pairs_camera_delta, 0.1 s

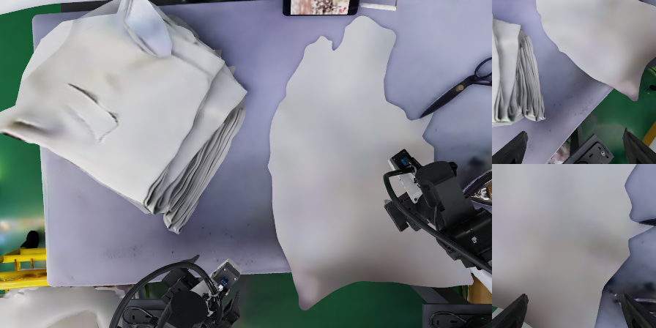R 321 51 1057, -15 -25 96, 81 -59 -3, 91. L -56 204 951, 38 -41 83, 74 67 -1, 91. Camera 1219, -4 3 -100

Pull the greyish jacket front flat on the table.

R: position x=-2 y=-5 z=-33 rotation rx=+5.3 ry=-2.4 rz=-0.3 grip=+1 | L: rotation rx=+0.1 ry=+0.0 rz=-0.1 grip=+1
